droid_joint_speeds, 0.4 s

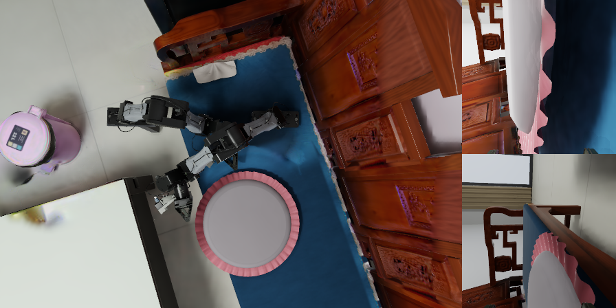R joints 122 135 82 23 -68 58, -411 47 83, -96 -22 -19, 17 11 -98, 54. L joints -98 131 56 53 54 106, -204 -137 37, -88 -41 -22, 18 14 -97, 53. Camera -205 -127 1319, 4 0 -100, 2 -100 0

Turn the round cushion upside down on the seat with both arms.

[0.00, -0.27, -0.10, 0.12, 0.08, 0.10, 0.41, 0.05, -0.08, -0.04, -0.09, 0.06, 0.03, 0.42]
